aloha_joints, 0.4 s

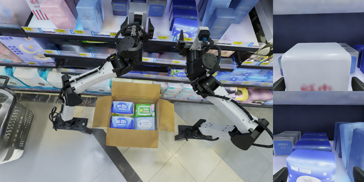R joints 44 68 71 12 43 -10, 338 -237 494, 98 0 18, 0 -100 1, 93. L joints -60 120 124 17 -59 19, 391 1 496, 98 0 18, 1 -100 -2, 93. Camera -149 -21 966, 39 1 -92, 7 -100 2
[-1.052, 2.090, 2.163, 0.290, -1.031, 0.334, 0.99, 0.761, 1.195, 1.234, 0.207, 0.743, -0.182, 0.99]

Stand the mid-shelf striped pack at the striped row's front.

[-1.029, 2.130, 2.223, 0.259, -1.009, 0.324, 1.00, 0.761, 1.195, 1.234, 0.207, 0.743, -0.182, 1.00]
